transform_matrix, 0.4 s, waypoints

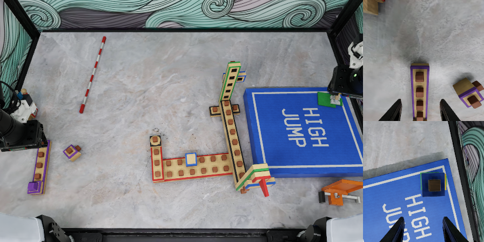R 370 -406 166, 37 -12 -92, -23 -97 4, 51. L 256 414 65, 6 -1 -100, 12 -99 2, 51. Camera -3 7 717, 45 0 -89, 0 -100 0
right matrix: 0.899 -0.234 0.371 0.370 -0.202 -0.972 -0.124 -0.406 0.389 0.037 -0.920 0.166; gripper: 0.051
left matrix: 0.992 0.116 0.058 0.256 0.117 -0.993 -0.009 0.414 0.057 0.016 -0.998 0.065; gripper: 0.051

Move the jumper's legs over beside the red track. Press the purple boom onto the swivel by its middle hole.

right matrix: 0.856 -0.201 0.477 0.381 -0.171 -0.980 -0.105 -0.420 0.488 0.008 -0.873 0.179; gripper: 0.052
left matrix: 0.994 0.110 -0.006 0.243 0.110 -0.994 -0.004 0.415 -0.006 0.003 -1.000 0.061; gripper: 0.052
